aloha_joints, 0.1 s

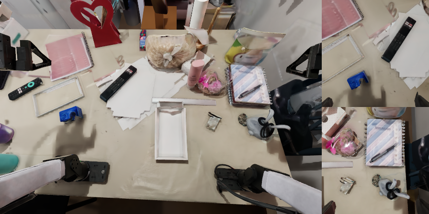R joints -13 77 98 -84 -5 -10, 273 -357 314, 46 0 -89, -2 -100 -1, 92. L joints 12 77 99 -85 7 12, 274 349 318, 47 -2 -88, -2 -100 1, 92. Camera 57 -10 580, 37 4 -93, 5 -100 -2
[0.213, 1.352, 1.730, -1.486, 0.126, 0.203, 1.00, -0.231, 1.352, 1.710, -1.473, -0.092, -0.181, 1.00]

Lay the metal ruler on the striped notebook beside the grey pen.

[0.213, 1.352, 1.730, -1.486, 0.126, 0.203, 1.00, -0.214, 1.339, 1.672, -1.450, -0.103, -0.203, 1.00]
